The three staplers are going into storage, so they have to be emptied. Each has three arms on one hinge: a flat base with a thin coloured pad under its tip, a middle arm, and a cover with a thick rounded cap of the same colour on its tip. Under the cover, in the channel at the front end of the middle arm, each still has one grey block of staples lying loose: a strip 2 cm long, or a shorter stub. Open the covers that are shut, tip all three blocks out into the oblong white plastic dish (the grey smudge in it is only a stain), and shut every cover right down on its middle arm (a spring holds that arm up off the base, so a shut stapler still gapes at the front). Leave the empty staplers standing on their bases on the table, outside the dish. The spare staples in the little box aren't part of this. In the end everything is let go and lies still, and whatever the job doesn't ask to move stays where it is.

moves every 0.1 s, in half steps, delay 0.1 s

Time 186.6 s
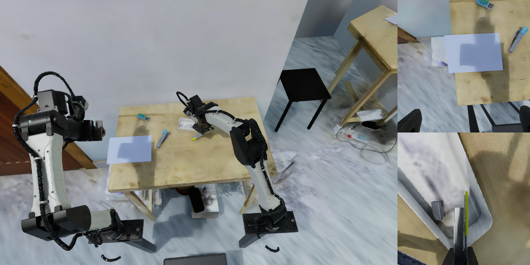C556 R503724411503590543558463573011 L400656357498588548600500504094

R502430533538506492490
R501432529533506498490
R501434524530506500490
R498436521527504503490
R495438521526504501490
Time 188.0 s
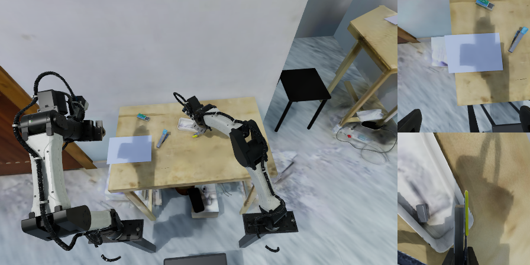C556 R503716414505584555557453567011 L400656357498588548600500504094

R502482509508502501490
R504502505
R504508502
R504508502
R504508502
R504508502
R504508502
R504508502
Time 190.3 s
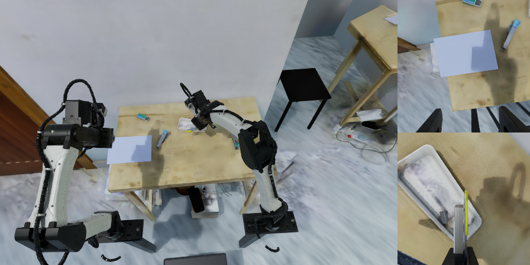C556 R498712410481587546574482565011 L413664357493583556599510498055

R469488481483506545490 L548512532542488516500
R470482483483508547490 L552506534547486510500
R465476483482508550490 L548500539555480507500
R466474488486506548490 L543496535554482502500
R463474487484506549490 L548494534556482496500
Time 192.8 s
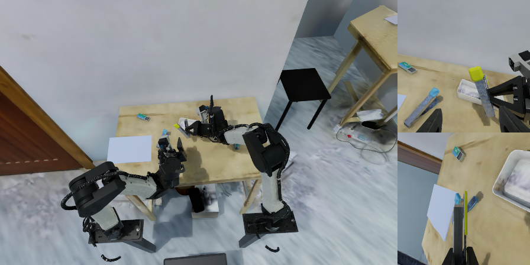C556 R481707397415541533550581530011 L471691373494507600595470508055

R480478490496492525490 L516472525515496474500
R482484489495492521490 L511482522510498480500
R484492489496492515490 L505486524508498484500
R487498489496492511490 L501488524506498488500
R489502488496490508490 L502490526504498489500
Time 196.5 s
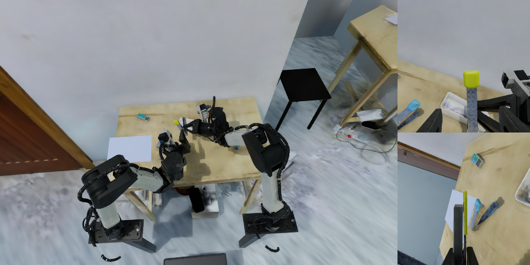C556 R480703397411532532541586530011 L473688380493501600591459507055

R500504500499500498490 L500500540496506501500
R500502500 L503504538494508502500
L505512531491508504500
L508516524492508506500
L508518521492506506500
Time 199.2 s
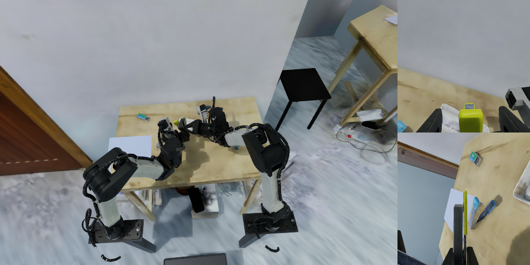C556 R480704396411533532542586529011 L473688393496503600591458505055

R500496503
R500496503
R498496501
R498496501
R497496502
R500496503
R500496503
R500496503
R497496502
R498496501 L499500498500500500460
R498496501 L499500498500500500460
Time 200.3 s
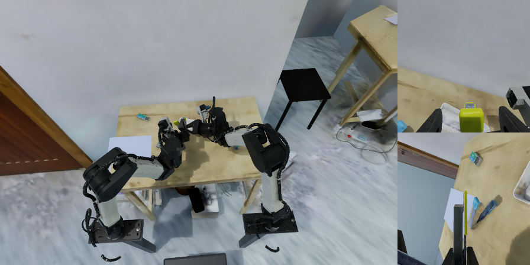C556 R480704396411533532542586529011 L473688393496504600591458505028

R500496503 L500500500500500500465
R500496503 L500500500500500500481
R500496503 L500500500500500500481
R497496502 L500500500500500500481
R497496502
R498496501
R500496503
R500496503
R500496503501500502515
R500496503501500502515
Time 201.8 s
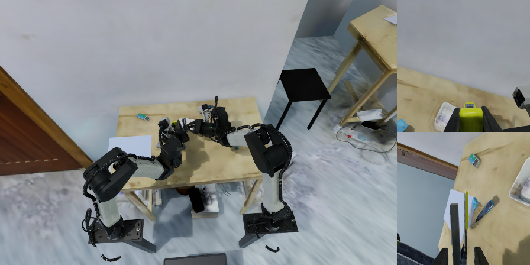C556 R486701396412533534543585530025 L473688393496504600591459505020

R565490467498498487529 L499500496500500500490
R568510460494498475529 L501504492500500503490
R583526454492500462515 L505518474492500513490
R595532457492504452500 L510534456487498522490
R594542458491506447500 L514552435481496531490
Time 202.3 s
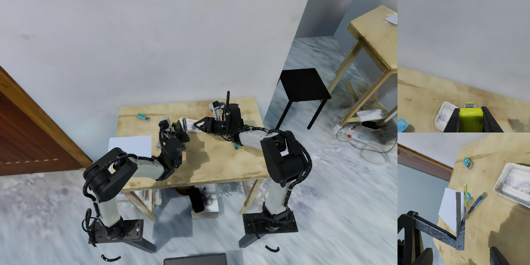C556 R500696393418544537556576532053 L475690390497507600593464505020

R591550458488506444500 L509562424478494538490
R574546465490504453500 L494554435482492536490
R575538470491506454500 L488554437480488537490
R578526475496506454500 L486554433480486540490
R569516479496506461500 L485546439483488535490
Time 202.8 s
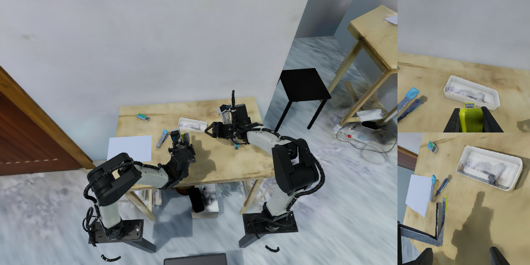C556 R513703388435566537576558529053 L480701378494518598599487508020

R576512479498508457500 L486550443485488531490
R587516476496508451500 L480556450487488527490
R599520472496510444500 L479562465484488519490
R605518470496510441500 L480566480482490513490
R608520468496510441500 L477556499475490506490
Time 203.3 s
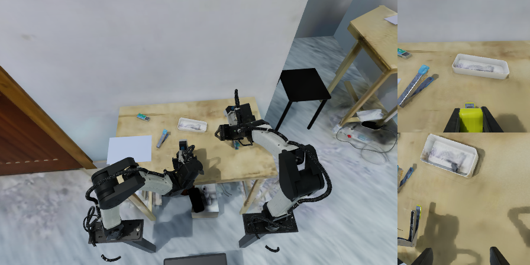C556 R527704385458581540590534526053 L480710371490527596599502510020

R609520466495510439500 L480542510467490499490
R605526470496510441500 L485534516459494495490
R599530472496510444500 L479536518454494494490
R577542480495508456500 L475538513449494495490
R561554485493508468500 L478538507448496496490
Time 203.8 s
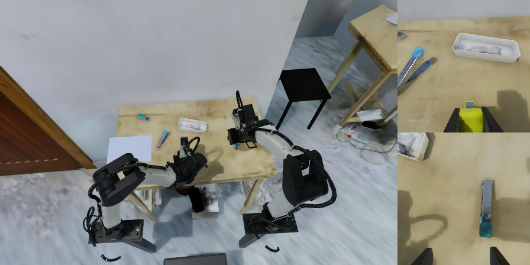C556 R540707384484589543597506523053 L480716376489548587599501512020

R545556484492508479500 L478538501446496495490
R532550489492506486500 L479542498445498496490
R522540493494506489500 L478548494443498497490
R518534494494504492500 L480554493442498498490
R517534493492504493500 L478562487441498501490
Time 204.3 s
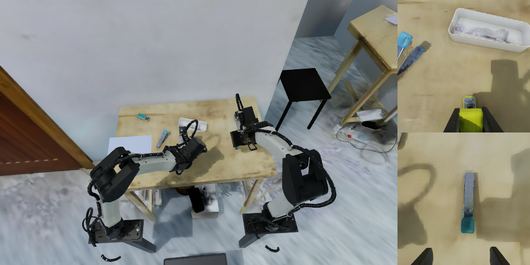C556 R543710383490590543597501522053 L480718380492569572599499512020

R516534491494504495500 L478562484441498501490
R516534491494504495500 L477558479443496500490
R516532491494504495500 L478552477448496501490
R514532489492506496500 L478544474454496502490
R514532489492506496500 L479540471457496502490
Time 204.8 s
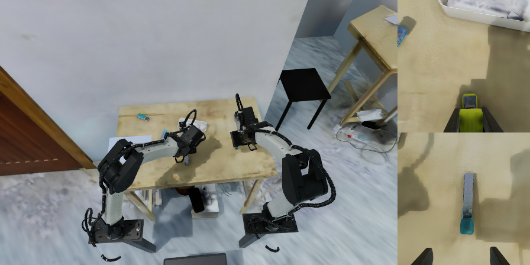C556 R543710383490590543597500523053 L480726381495587549599499511020

R514532489492506496500 L480538473460496502490
R514532489492506496500 L478536474462496503490
R514532489492506496500 L477534472465496503490
R514532489492506496500 L477530472469496505490
R513528491494506495500 L477526472475498506490
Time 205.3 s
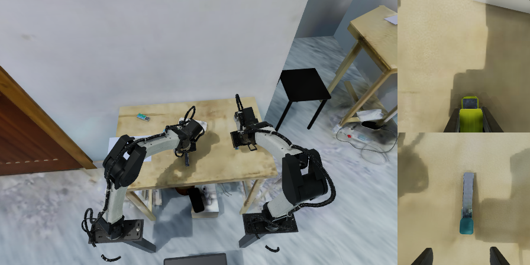C556 R544713383491591541597500522053 L480729381497593536599498512020

R511516494495504496500 L478522474480498507490
R504506499 L478520474483498507490
L479518478486498508490
L480516480488498507490
L480516480488498507490
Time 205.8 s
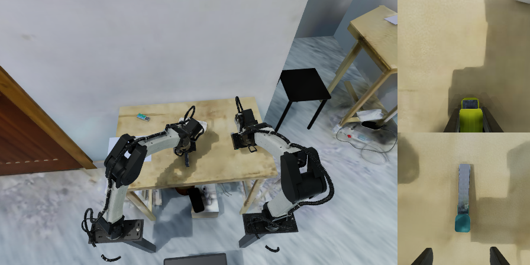C556 R545714382492591540598499522053 L480729381497594534599499512020

L479516481488498507490
L480516480488498507490
L480516480488498507490
L480516480488498507490
L479516481488498507490
L480516480488498507490
L480516480488498507490
L480516480489498508490
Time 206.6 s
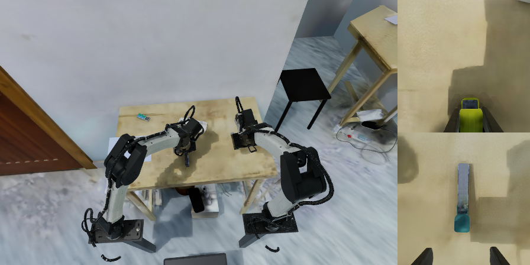C556 R545714382493591540598499521053 L480729381498594533599498512020

L479516481489498508490
L480516483489498508490
L480516483490498507490
L480516483490498507490
L480516483490498507490
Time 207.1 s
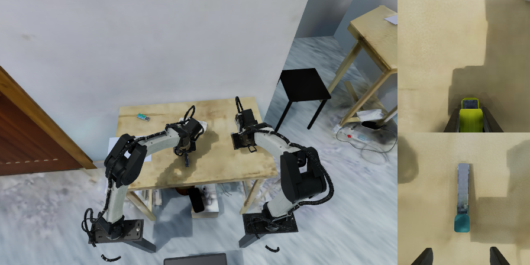C556 R545714382493591540598499521053 L480729380497594533599499512020

L480516483490498507490
L481516481490498507490
L480516483490498507490
L480516483490498507490
L480516483490498507490
L480516483490498507490
L481508481490498507490
L481498481488498507490
R501500502 L484484485489498506490
R501502502 L487470489491498504490
R499512506 L492472493494498502490
R499522508 L497474500
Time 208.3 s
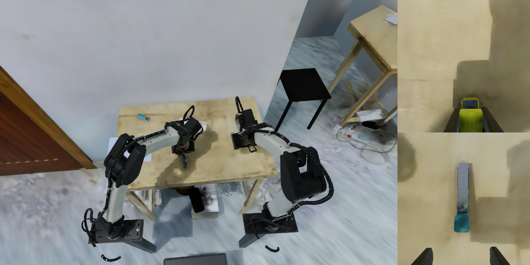C556 R545715382493592540598499521053 L478727378494596527599503512020

R497534517503502500500 L497482500500498500539
R497542520 L498484501502498499539
R499546518 L501482504502498499530
R499548516 L501478504
R499538516 L502458503
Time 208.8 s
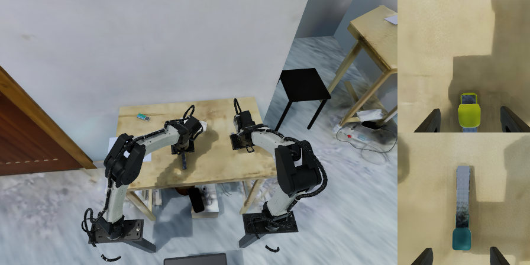C556 R544722385493592539598499520053 L477726378493596526599503512058

R498530514 L502442499
R499520508 L502430499
R502514503 L502426496
R502512499 L501428494
R504512495 L500430493505498496500
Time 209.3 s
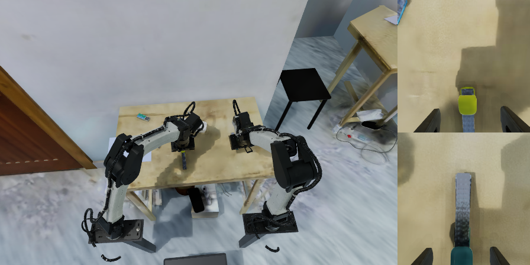C556 R544724388493591541598499520053 L477721378492597524599505512058

R504512495 L501432494506500495500
R504512492 L504434495508500494500
R504512492 L505432496510498493500
R504512492 L506432498510498493500
R504512492 L507430500510498493500
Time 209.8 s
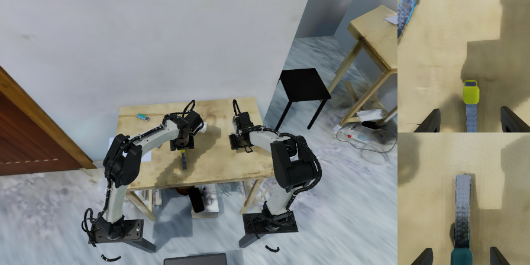C556 R544725388493591541598499520053 L477718377491597523599506512058

R504512492 L507430500510498493500
R502510493 L506438498510498493500
R502504499 L503444498510498493500
L503450498510498493500
L504450499510498493500
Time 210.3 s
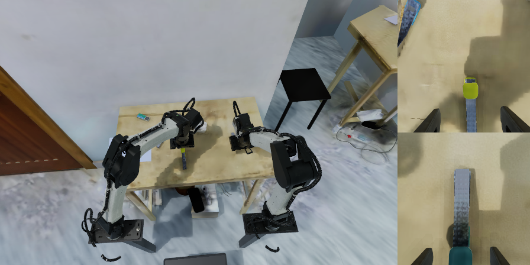C556 R544726387493591541598499520053 L477715377491597523599506512058

L506452498510498493500
L506452498510498493500
L506452501510498493500
L506452501510498493500
L506452501511498492500
L506452501511498492500
L506452501511498492500
L506452501511498492500
L507454500510498493500
L507454500510498493500
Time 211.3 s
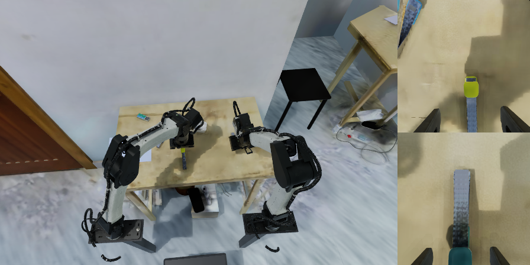C556 R544726387493591541598499520053 L477714377491597523599506512058

L504460502510498493500
L504466502508498494500
L503470500506498495500
L503470500506498495500
L504470499506498495500
L504470499506498495500
L503470500506498495500
L503470500506498495500
L503470500506498495500
L504470499506498495500
L504470499506498495500
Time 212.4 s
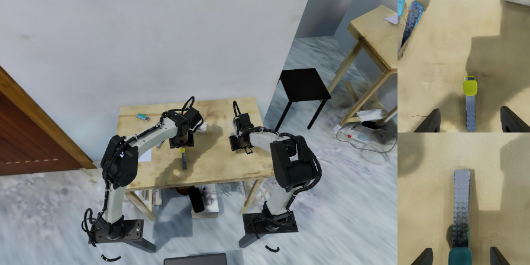C556 R544726387493591541598499520053 L477712377492597524599505512058

L503474500506498495500
L503478500505498496500
L503482500
L503482500
L503482500
R500500500500502500460 L503482500505504496500
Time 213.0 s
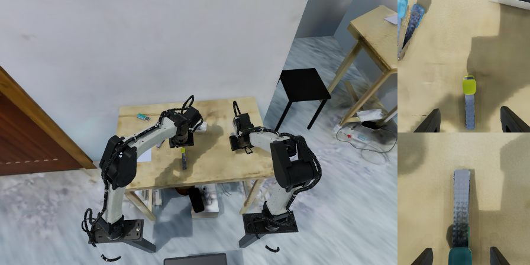C556 R544726387493591541598499520053 L477711377493597525599504512058

R500500500500502500460 L503482500506508495500
R500500500500500500465 L504482502510522493500
R500500500500500500480 L504484502513536491500
R500498500500500500481 L507488502514548489500
R499494498500500500481 L511490512518554487500
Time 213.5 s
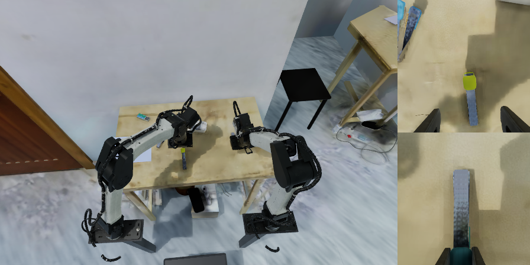C556 R544726387493591541598499519020 L476710375498596527600502500058

R499480498500498500490 L511488519518556484500
R497466500500496500490 L514488522520558483500
R494458499500484500490 L515486521521558485500
R490450500500472500490 L519486519523560483500
R483452500500458500490 L520486517523562483500
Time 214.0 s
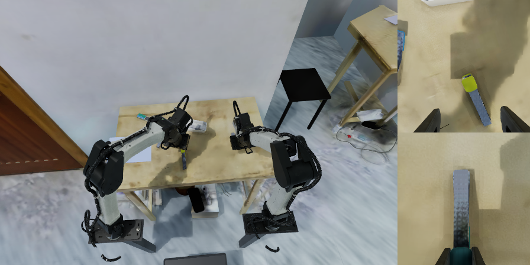C556 R545725387493592539597497524020 L475710377515594531594496466058

R476454501502446503490 L520484517521562482500
R470460500502440503490 L520482517521562482500
R469464498501436504490 L521482515523562481500
R466466498501434504490 L521482512523562481500
R465472496502432506490 L521482512523562481500
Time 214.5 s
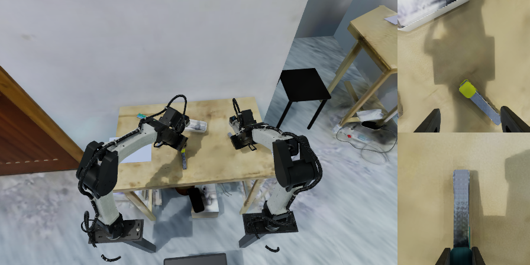C556 R543722387483592536587497548020 L476710378530591529579493440058

R465480493499432506490 L521480512523564481500
R466488488496430505490 L520482510523564481500
R464486489495430504490 L519484506523564481500
R464484489496430505490 L519488506521564482500
R465484486496432505490 L520490503521564482500
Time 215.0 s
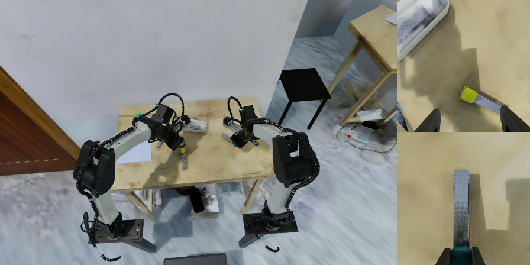C556 R539722388472592527562496578020 L476708380548585522551493414058

R465484483495432506490 L521494505520564483500
R467486479495432506490 L519498506517560483500
R467484479493432508490 L519502506514556485500
R468484477493432508490 L514508499509542488500
R468484477492432509490 L514508495506532491500
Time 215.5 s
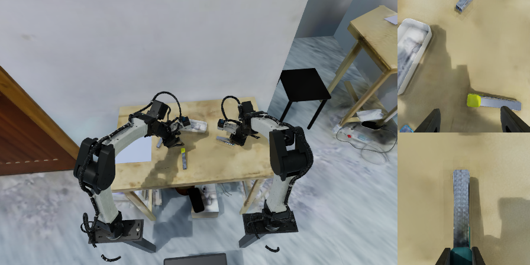C556 R536722389465593516530495595020 L478706382558580514524500403058

R468486474492432509490 L514508495501522492500
R469486471490434507490 L512508499500514493500
R471490467489438508490 L510510503498510494500
R469492465489442508490 L508510501498506494500
R473500463487456509490 L507510502496506495500
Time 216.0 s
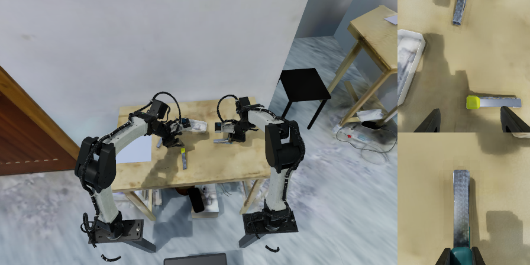C556 R534723390464593505501495600020 L478706381560579512519501402058

R475502463487468509490 L507512502496506495500
R477502465487478509490 L507510502496504495500
R476500468488482511490 L508512504498504494500
R477498469488486511490 L508512504496504495500
R477504469487488509490 L508512504496504495500
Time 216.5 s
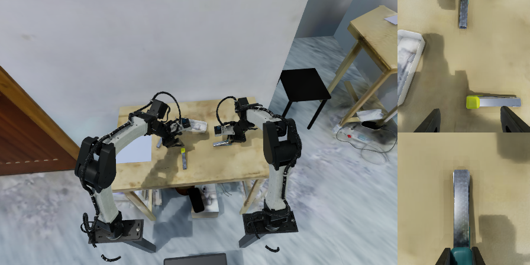C556 R534725389463593501491495599020 L478706381560579512518501402058

R479508471487488509490 L508512504498504494500
R479508471489490508490 L508512504496504495500
R481508471488490507490 L508512504496504495500
R481508471488490507490 L508512504498504494500
R481508471488490507490 L508512504496504495500
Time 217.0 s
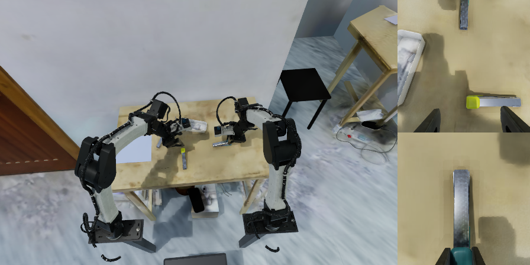C556 R533725389462593500490496599020 L478706381560579512518501402058

R483508473488492507490 L508512504496504495500
R483506473489492506490 L508512504498504494500
R483506473489492506490 L508512504496504495500
R483506473489492506490 L508512504496504495500
R483506473489492506490 L508512504498504494500
R483506473489492506490 L508512504496504495500
R483506473489492506490 L508512504496504495500
R485506473489492506490 L508512504496504495500
R489504476490494503490 L508512504496504495500
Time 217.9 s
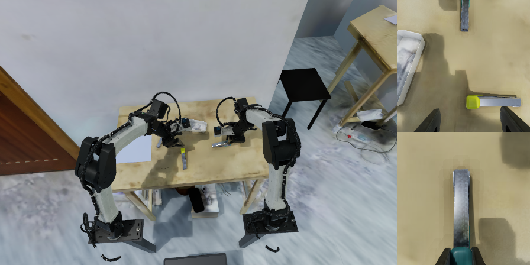C556 R532726388461592499488496599020 L478706381560579512518501402058

R495504479491496502490 L508512504496504495500
R499502481491498502490 L507510502498504494500
R499502481491498502490 L504504502
R499502481492498499490 L502498503
R501502482492498499490 L502498503
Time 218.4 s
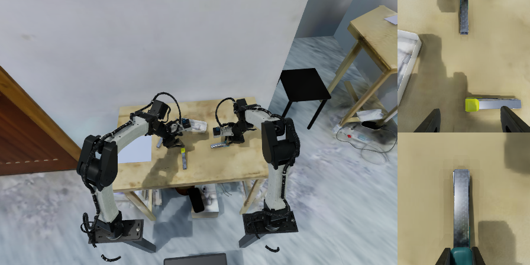C556 R531726388459591498487497599020 L479708381561578509517498401058

R501500482492498499490 L502498503
R501500482492498499490 L502498503
R501500482492498499490 L502498503
R501500482492498499490 L502500503
R501500482492498499490 L502500503
R503500483492500499490 L502500503
R504500485492500499490 L502500503
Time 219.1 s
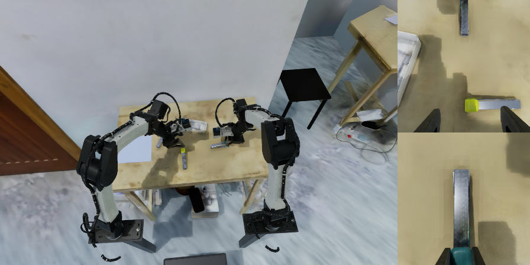C556 R531726387459591496486498599020 L479707381562578509517498401058

R502500489 L502500503
R502500493 L502500503
R504500495
R504500495
R504500495
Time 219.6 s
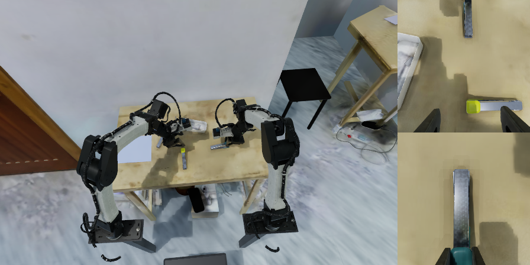C556 R531726386459591495486499599020 L479707382562577510516500401058

R504500495
R504500495 L498504497
R502500496 L498504497
L498504497
L498504497
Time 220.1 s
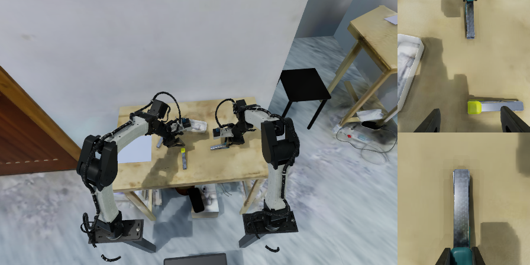C556 R531726386459591494485500599020 L479707382563577510516500401058

L498504497
R503500500500502500539 L498504497
R503500500500502500539 L498504497
R501498502502502499530 L498504497
R500494507 L498504497
R500494510506502501500 L498502497
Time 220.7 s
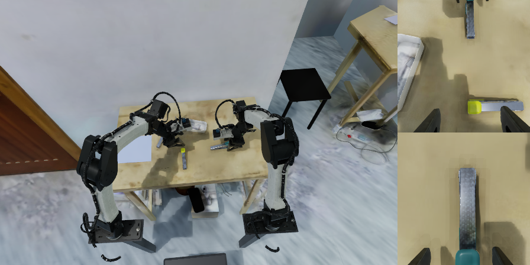C556 R531727384460591491485503599058 L479707382562577510516500401058

R499494513507502500500 L500502497
R499492513507502500500
R499492513507502500500
R499490513508502501500
R503474515508502501500
R506456515508502501500
R513428518508502501500
R518402524512504503500
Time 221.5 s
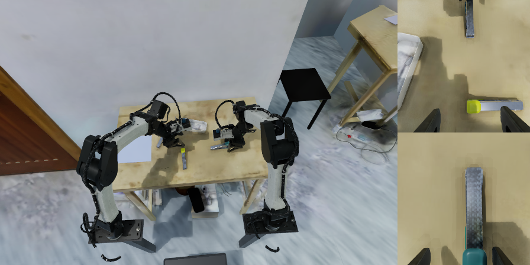C556 R532724383461591488485507599058 L479707381562578510516499401058

R516412525515504504500
R529414519516514508500 L518500501
R536410515518522514500 L534502502
R539412519521530519500 L560504508
R538422514522534523500 L585504514
